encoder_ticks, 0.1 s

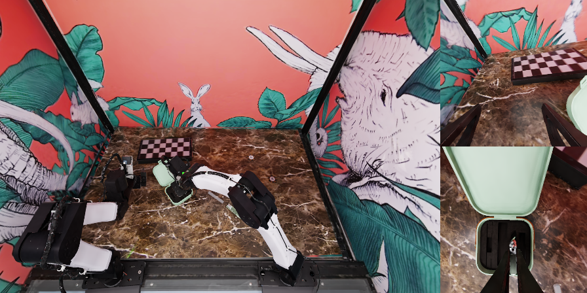R joints 53 127 97 -33 4 10, 335 106 49, 31 30 -90, 66 -75 -2, 10. L joints -5 86 21 43 -10 9, 384 324 107, 91 15 -38, 8 -98 -19, 91. Camera -105 -49 869, 64 -2 -77, -1 -100 2
2649,3498,3149,1671,2090,2157,10,1996,3023,2292,2536,1937,2147,91

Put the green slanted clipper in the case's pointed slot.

2650,3505,3153,1683,2119,2169,4,1996,3023,2292,2536,1937,2147,91
